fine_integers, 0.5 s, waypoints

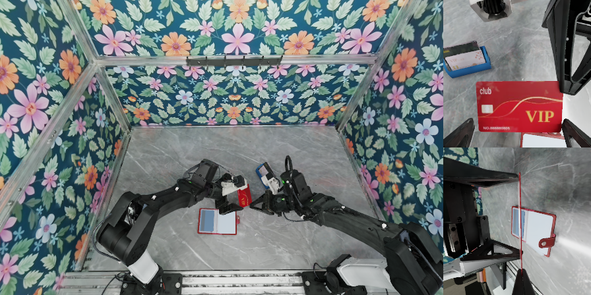R 229 -47 132, 17 80 -57, 4 -58 -81, 0. L 275 5 112, 9 -81 -58, -100 -8 -3, 95. Camera -114 65 907, 62 0 -78, -1 -100 -1
22884,-4729,13219,-21858,509,-2059,0,27547,507,11203,17201,-16135,9222,9498

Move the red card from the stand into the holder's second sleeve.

22934,-4729,13282,-21848,540,-2027,1800,27535,501,11288,17162,-16072,9191,7816
